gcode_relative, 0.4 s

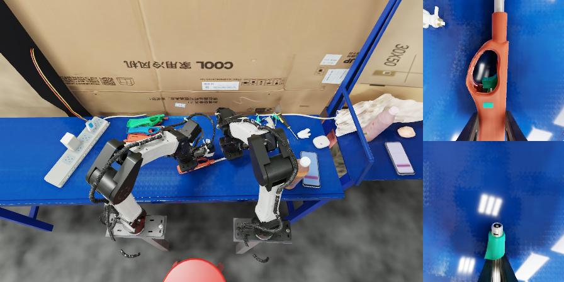R 291 -110 13, -2 0 -100, -93 -36 2, 8. L 239 47 32, 4 -18 -98, -93 -37 3, 28. Camera -155 -32 951, 48 0 -88, 3 -100 2

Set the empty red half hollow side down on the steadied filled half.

T1 G91 G1 X-0.6 Y-0.2 Z-0.7 A-0.1 B0.3 C0.0 S1.4
T2 G91 G1 X-0.3 Y0.2 Z-1.8 A0.3 B0.2 C0.0 S24.5
